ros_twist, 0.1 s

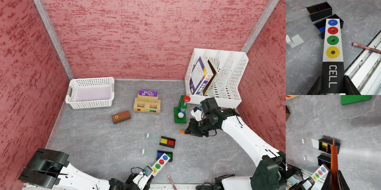R 254 -175 134, 14 45 -88, -9 -88 -46, 12. L 51 36 56, 55 -55 -63, -69 -72 3, 38. Camera -128 71 884, 64 -2 -77, 0 -100 2

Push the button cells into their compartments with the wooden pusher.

right_twist: {linear: {x: -0.047, y: 0.083, z: 0.037}, angular: {x: 0.01, y: 0.26, z: -0.17}}
right_gripper: {position: 0.000}
left_twist: {linear: {x: 0.005, y: 0.005, z: -0.027}, angular: {x: -0.04, y: -0.01, z: 0.00}}
left_gripper: {position: 0.000}
